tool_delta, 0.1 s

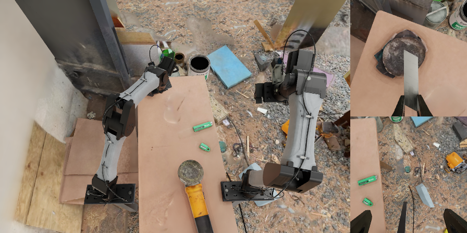R 324 656 450, -1 89 46, 100 1 1, 92. L -106 883 662, -16 88 44, 92 -3 40, 17. Camera 967, -2 87 49, 100 2 0

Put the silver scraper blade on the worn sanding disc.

R500500500500500500500 L525496509496501502483
